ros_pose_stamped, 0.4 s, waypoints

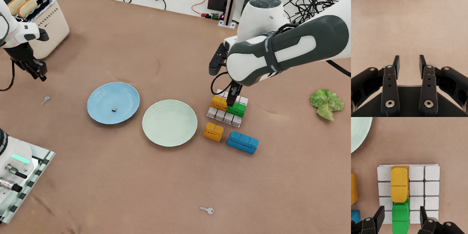R 436 -114 86, 0 0 -100, 99 -14 1, 58. L 326 633 57, 0 0 -100, -3 -100 0, 35. Camera -98 -70 719, 52 17 -84, 31 -95 0
right_pose: {position: {x: 0.4365, y: -0.1136, z: 0.0864}, orientation: {x: 0.754, y: 0.657, z: 0.000, w: 0.003}}
right_gripper: {position: 0.0577}
left_pose: {position: {x: 0.3260, y: 0.6329, z: 0.0575}, orientation: {x: 1.000, y: -0.015, z: 0.001, w: 0.001}}
left_gripper: {position: 0.0347}

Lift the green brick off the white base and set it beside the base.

right_pose: {position: {x: 0.4288, y: -0.1378, z: 0.0943}, orientation: {x: 0.744, y: 0.668, z: -0.003, w: 0.001}}
right_gripper: {position: 0.0580}
left_pose: {position: {x: 0.3262, y: 0.6330, z: 0.0576}, orientation: {x: 1.000, y: -0.015, z: 0.001, w: 0.001}}
left_gripper: {position: 0.0341}
